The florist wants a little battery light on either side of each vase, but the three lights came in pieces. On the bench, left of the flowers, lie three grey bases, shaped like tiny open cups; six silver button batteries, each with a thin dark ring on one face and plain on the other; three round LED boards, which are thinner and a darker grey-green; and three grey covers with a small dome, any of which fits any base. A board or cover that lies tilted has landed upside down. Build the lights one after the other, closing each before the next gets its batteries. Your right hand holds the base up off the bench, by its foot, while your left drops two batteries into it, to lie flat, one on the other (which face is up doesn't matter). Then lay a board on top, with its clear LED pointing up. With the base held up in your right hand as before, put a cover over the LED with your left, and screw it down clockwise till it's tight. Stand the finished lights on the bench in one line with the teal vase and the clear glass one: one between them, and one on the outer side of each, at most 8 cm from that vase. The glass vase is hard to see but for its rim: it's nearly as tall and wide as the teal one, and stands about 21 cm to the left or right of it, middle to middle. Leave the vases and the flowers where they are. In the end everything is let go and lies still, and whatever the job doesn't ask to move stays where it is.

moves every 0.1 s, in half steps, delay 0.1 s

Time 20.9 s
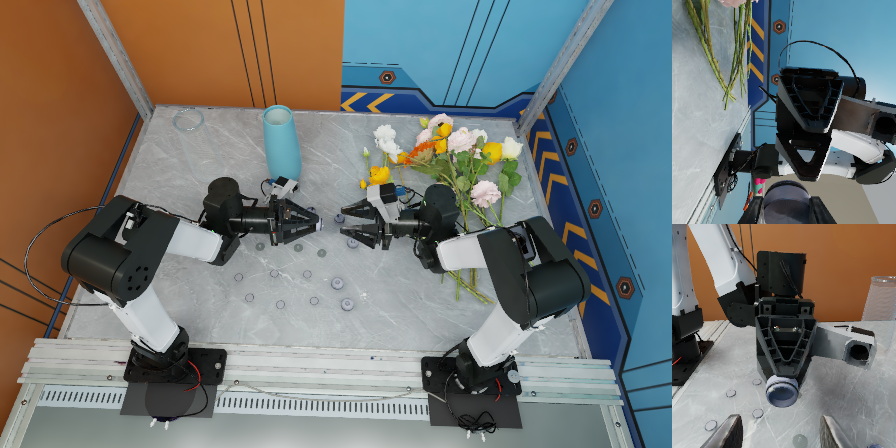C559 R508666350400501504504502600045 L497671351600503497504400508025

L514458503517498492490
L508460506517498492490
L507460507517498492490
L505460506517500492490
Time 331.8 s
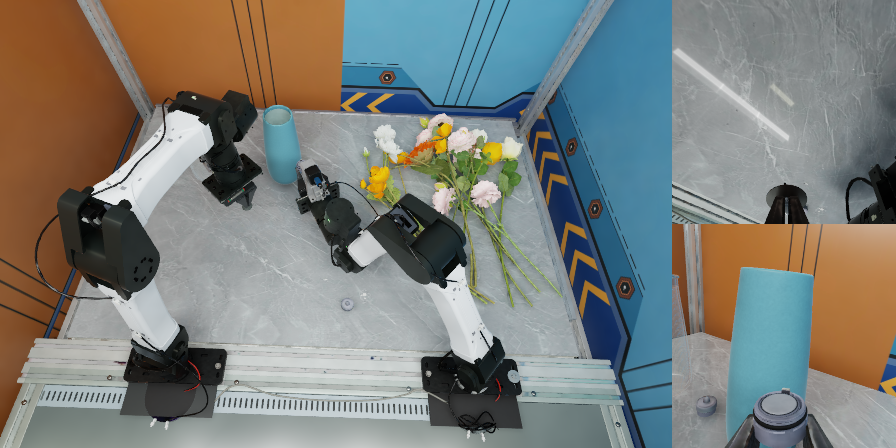C559 R482677391454487588589488545026 L457671362511599497572494569003

R441502454506484503490 L486472488505502493497
R442498450504484504490 L499474487505502493497
R431498441504480504490 L502474487505500493497
R444500451504484504490 L503474489506500492497
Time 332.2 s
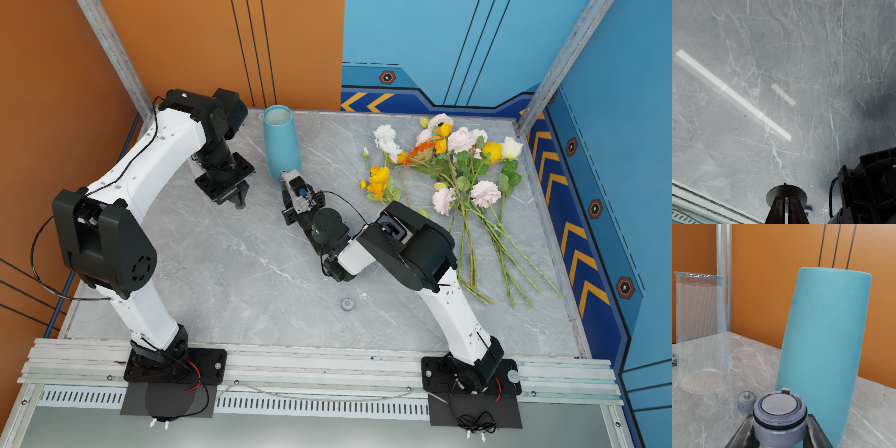C559 R473678384447487584585488552026 L454670362511599497572494569003

R448498447504484504490 L503474489506500492497
R450496443503484503490 L503478492506500495497
R444494437504482504490 L503488492
R451494444504484504490 L502498496
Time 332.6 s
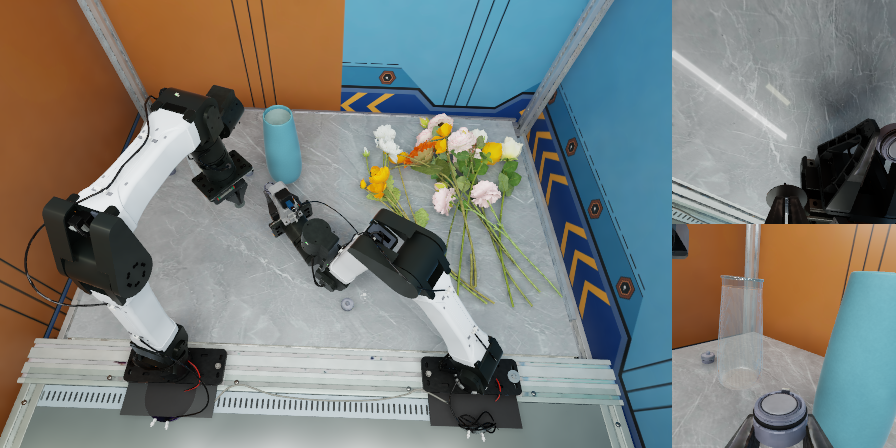C559 R465679376441487579580488558026 L455667361514599500572490569003

R459494450504486504490
R469496461503488503490 L500504500
R472496464503490503490 L500504500
R473496462503490503490 L500504500
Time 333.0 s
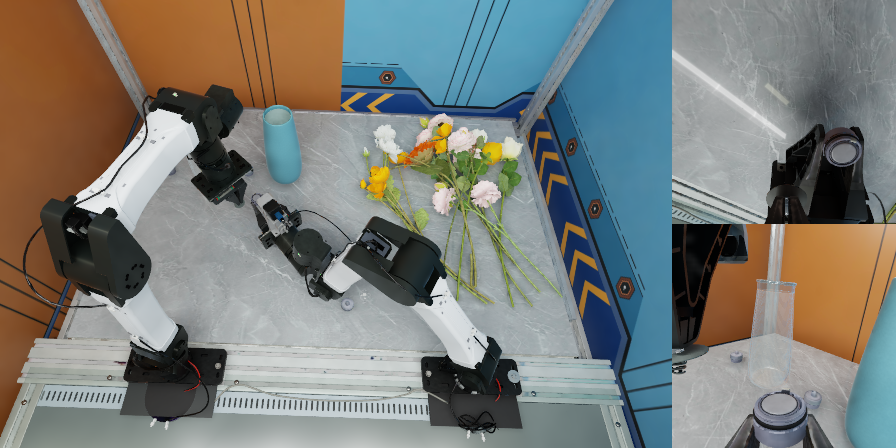C559 R460679369436487576577488563026 L455667361514599500572490569003

R474496466503490503490 L499504501
R480496472503492503490 L499504501
R483496475503492503490
R483496475503492503490
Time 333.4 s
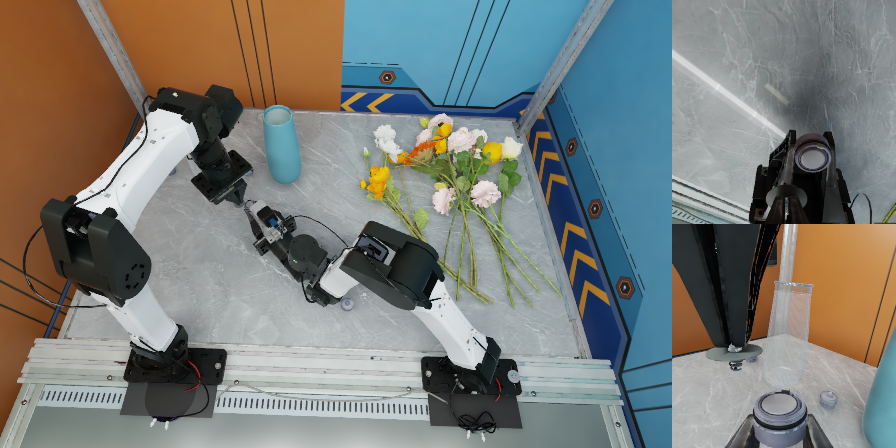C559 R458679366434487574575488565026 L455667361514599500572490569003

R483496475503492503490
R481496474503492503490
R484494480503494503490
R488496484503494503490
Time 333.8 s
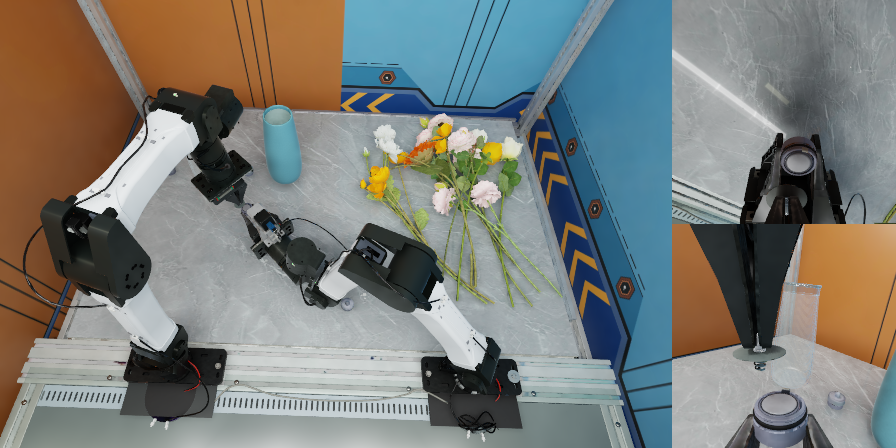C559 R456679364433487573574489566026 L455667361514599500572490569003

R492496488503496503490
R493496493503496503490
R492496491503496503490
R493496493503496503490
R493496493503496503490
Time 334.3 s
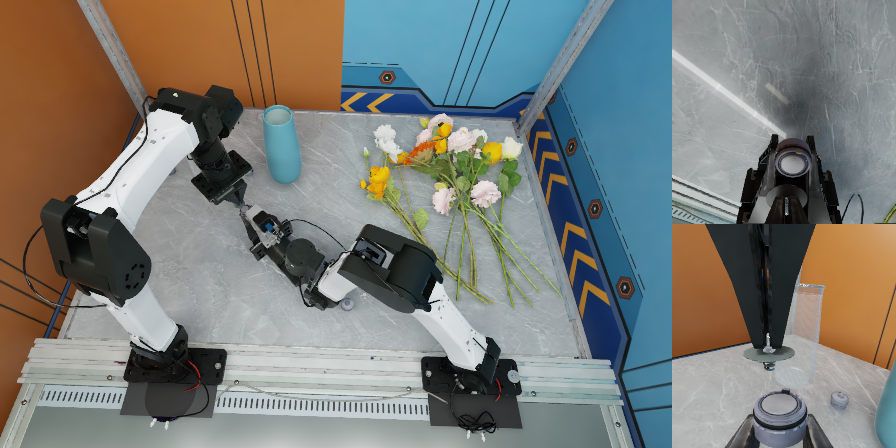C559 R456679363432486572574489567026 L455667361514599500572490569003

R493496493
R495498494
R497498497
hold
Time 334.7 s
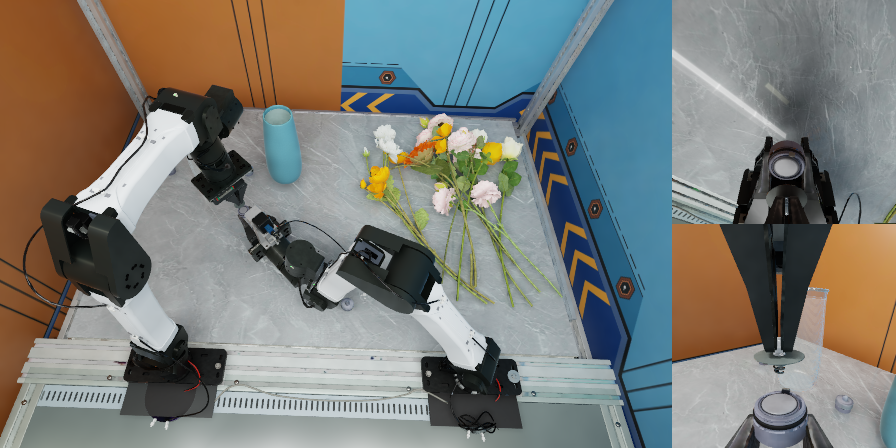C559 R455678362431485571573489568026 L455667361514599500572490569003

hold
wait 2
L501508499
L501514499
L504518499
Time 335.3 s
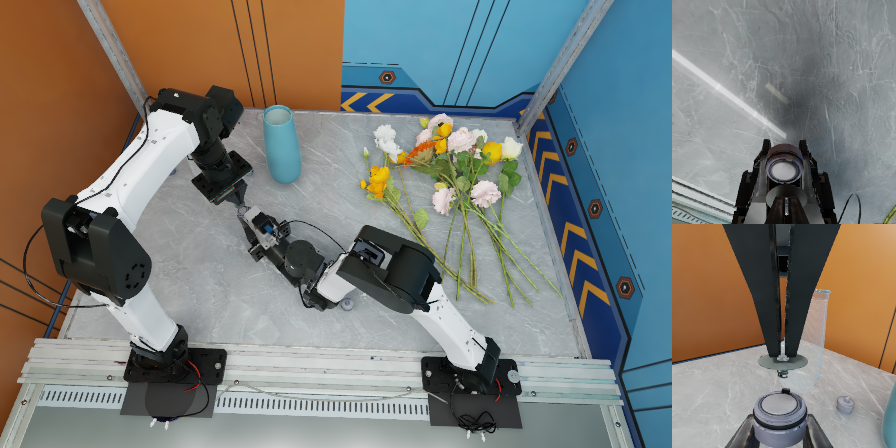C559 R455678362431485571572489568026 L455668361514599499572491569003

L504514502
L507512502
L507510502
L506506500
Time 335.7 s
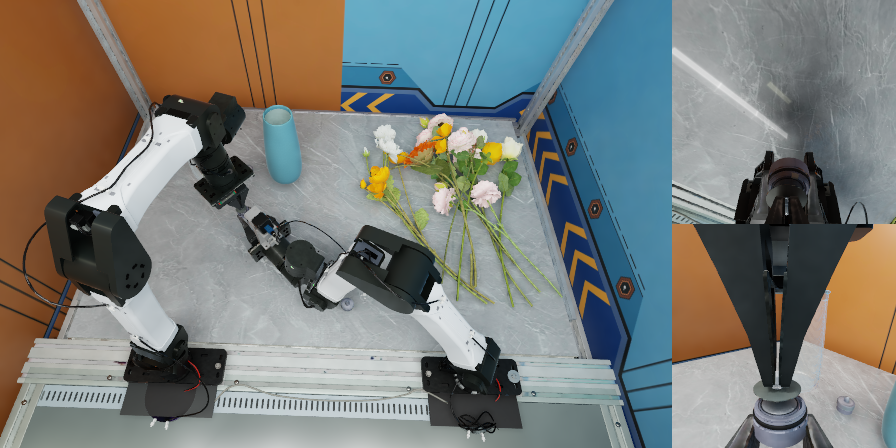C559 R455678362431485571572489568026 L455672361513599498572492569003

L504498502
L504494502
L503492500
L503492497
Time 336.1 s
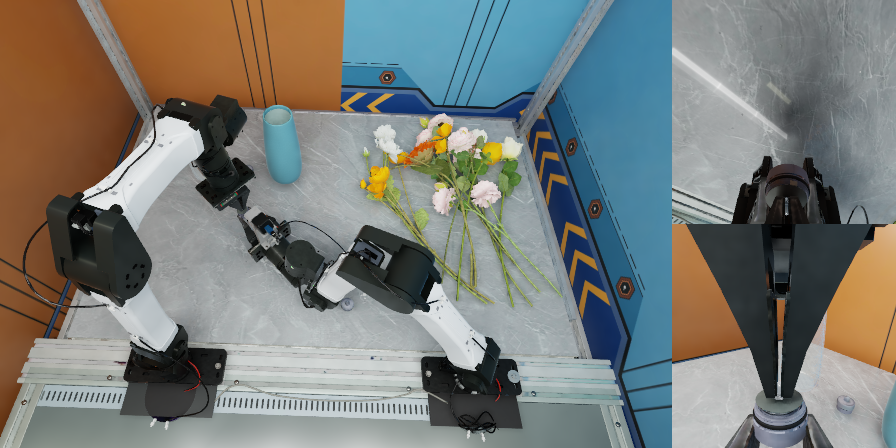C559 R455678362431485571572489568026 L455672361513599499572491569003

L503492497
L503492497
L503492497
L503492497
L501494499
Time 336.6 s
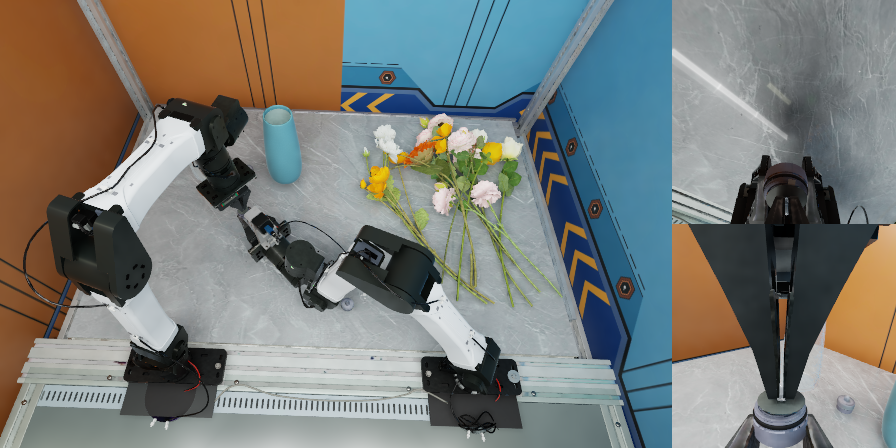C559 R455679362431485571572489568026 L455672361513599499572491569003

L499494499
L499496499
hold
hold
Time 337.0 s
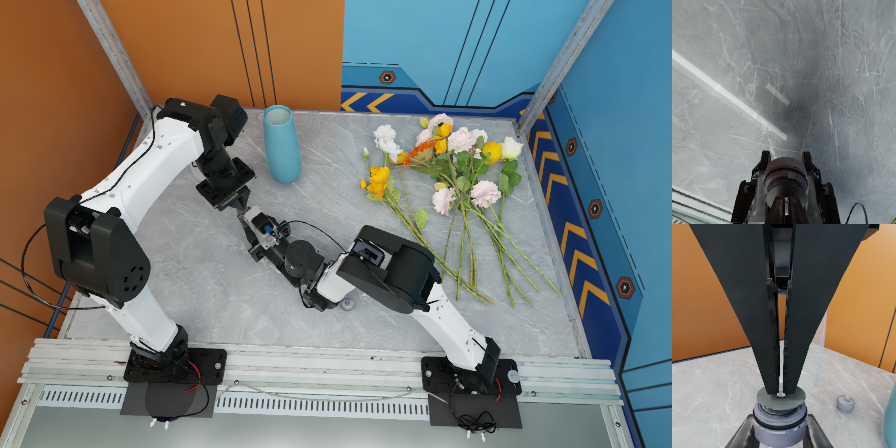C559 R455679362431485571572489568026 L455671361513599500572490569003

hold
hold
L500500503499500499540
L501500501499500499540
L501500501499500499531
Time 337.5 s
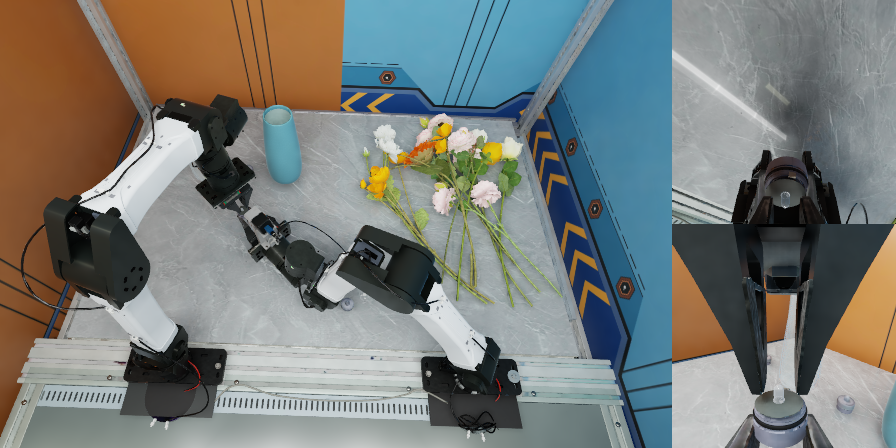C559 R455679362431485571572489568026 L455671360513599500572490569041

L501500501499500499506
hold
hold
hold
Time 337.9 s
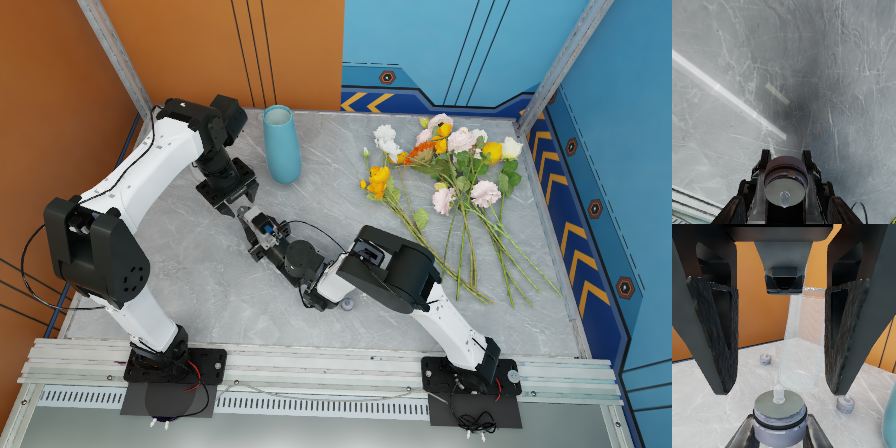C559 R455679362431485571572489568026 L456671360514599500572490569047

hold
L499478501
L493456501
L494462500
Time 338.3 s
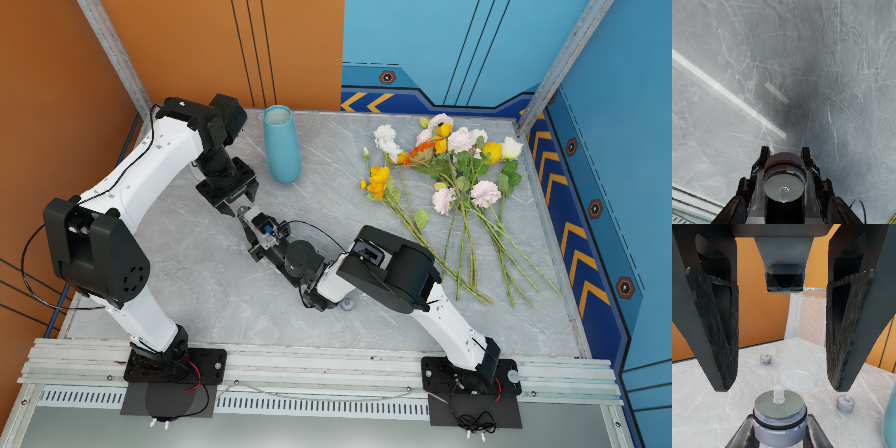C559 R455679362431485571572489568026 L456668361515599501572489569047

L493482495
R517500525500506500490 L493504490493502504500
R535500549500512500490 L495508494494502503500
R550500568500518500490 L496508498
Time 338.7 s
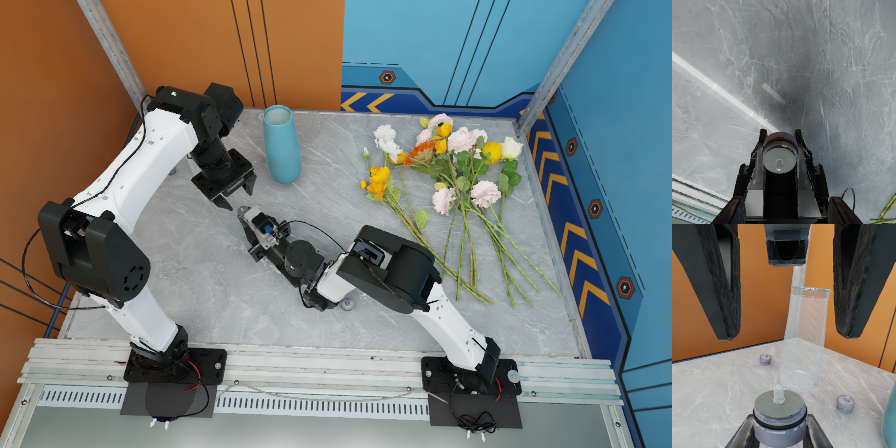C559 R456679364432485572573489567026 L455665361515599501572489569047

R542498557500514500490 L497508500
R543500555500514500490 L497506500
R545500554500514500490 L497504500
R554500564500516500490
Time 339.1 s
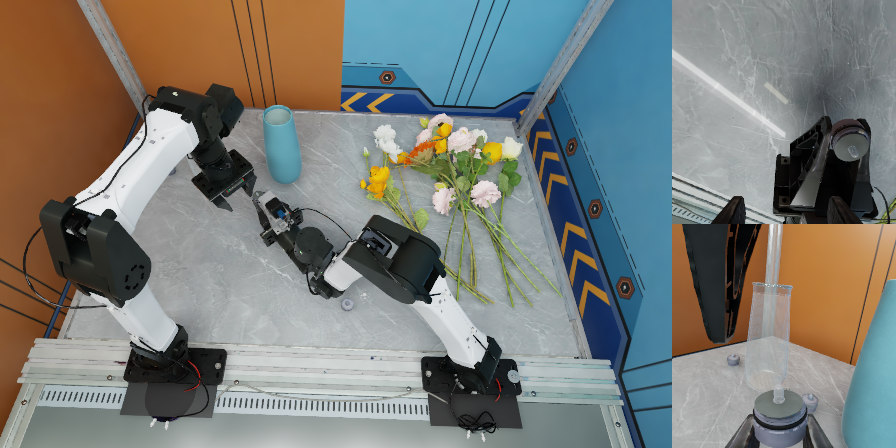C559 R463678373438485577579489561026 L455666360514599500572490568047

R543500550500514500490
R549498550500514500490
R551496549500514500490
R562492555500516500490
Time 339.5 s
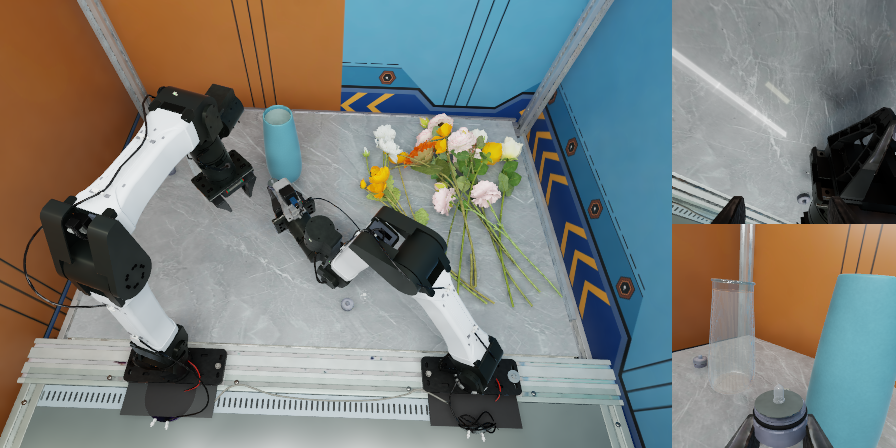C559 R471678382445485582583489554026 L455666360514599499572490568047

R551494543500514500490
R556488540500514500490
R561482536500514500490
R573476541500516500490
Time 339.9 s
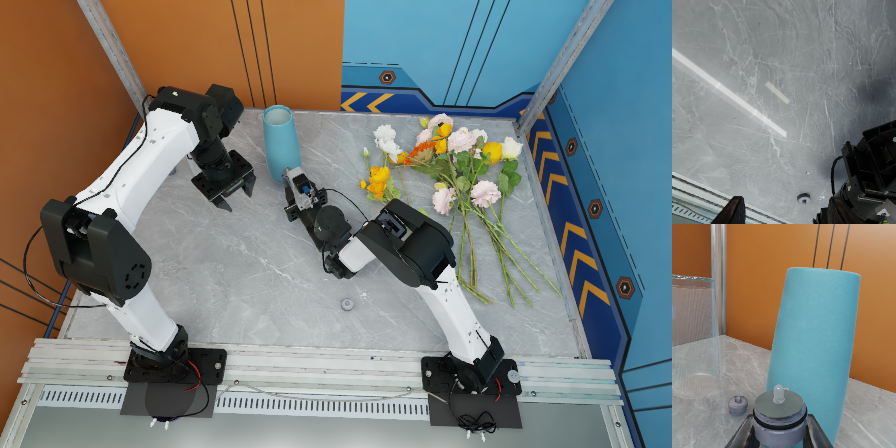C559 R480678391452485587588489547026 L455666360514599499572490568047

R561476531500514500490
R565472529501514501490 L523508484
R568474527500514500490 L547516468500500503500
R579476533499518499490 L564524454
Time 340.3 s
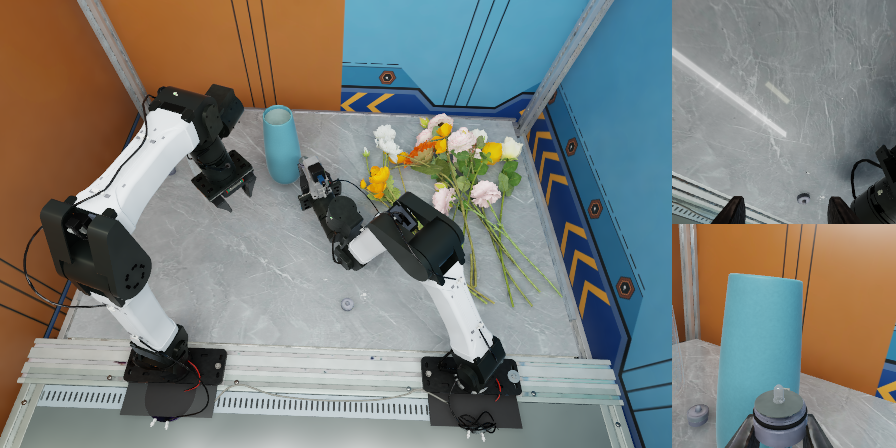C559 R489676396458484589591489541026 L457667359514599498573492568047

R564478525500514500490 L552514465
R567476525500514500490 L549506468508496500500
R571482521499514499490 L552506468510494502500
R584480526497518497490 L564512457510496505500
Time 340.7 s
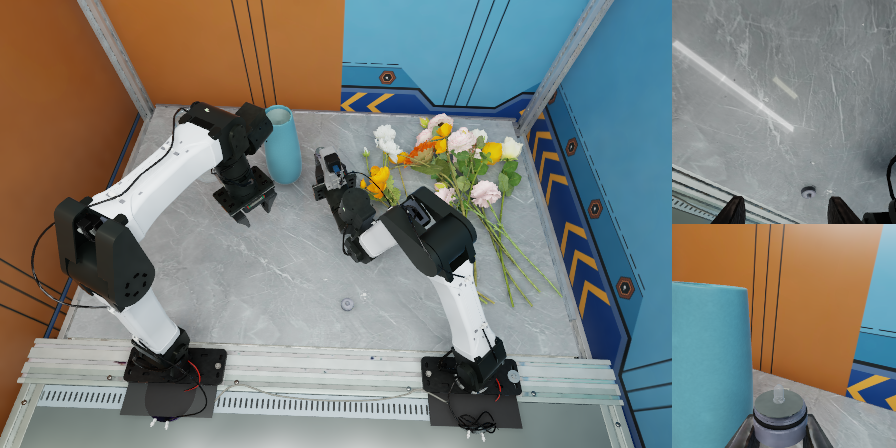C559 R499673401465484592594489533026 L466671353511599496574494566047

R566480521499514499490 L551508467508496503500
R566478518499514499490 L548510469507494502500
R569482515497514497490 L549512468507492502500
R583482519496518498490 L560516458508494503500
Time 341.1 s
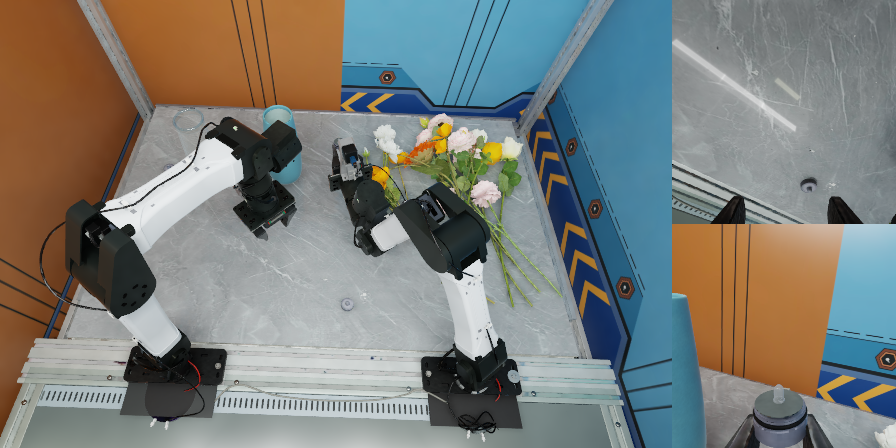C559 R509670406473483595596489526026 L475674346509600497576495565047

R567484514496514498490 L548512466507496502500
R569484513497516500490 L548516469506494503500
R572486510496516498490 L551520469504494504500
R586486513496518498490 L562528461504494507500
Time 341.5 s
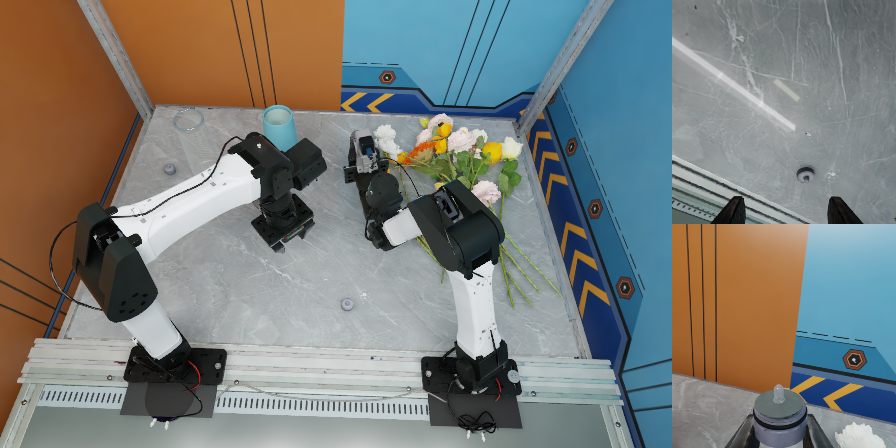C559 R521667409481483597598489517026 L486676339508600498577495564047

R569488510497514497490 L552524468504496504500
R570490511497514497490 L553522472504494504500
R568498511496514498490 L556518472506494503500
R579500514496518498490 L569522463506496503500
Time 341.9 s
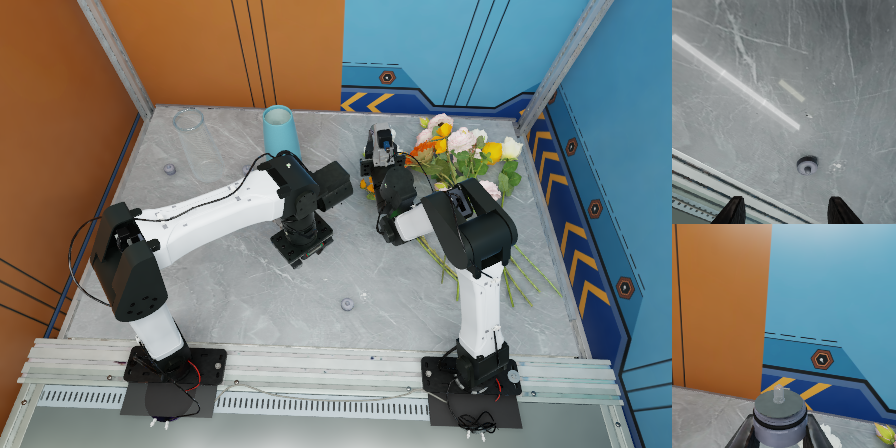C559 R531666412488483598599489510026 L492679333505600498577498563047

R562498508496514498490 L558516471
R538498500496508498490 L556516472506496500500
R513498493 L559518473507494502500
R505498490 L571524464506496503500
